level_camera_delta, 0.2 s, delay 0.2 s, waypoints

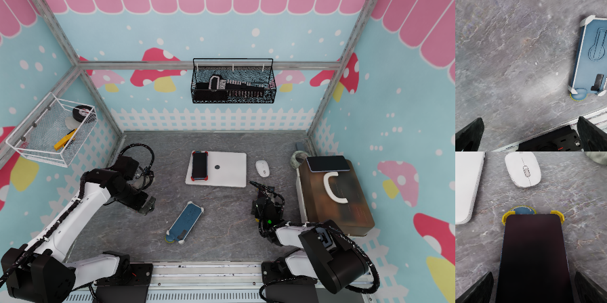R 181 866 392, 10 63 77, 99 0 -13, 87. L -330 739 331, 7 99 14, 91 -1 -42, 100. Camera 896, 0 78 63, 100 -1 0

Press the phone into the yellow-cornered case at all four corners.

R500490500499500500501 L500500500501500500499
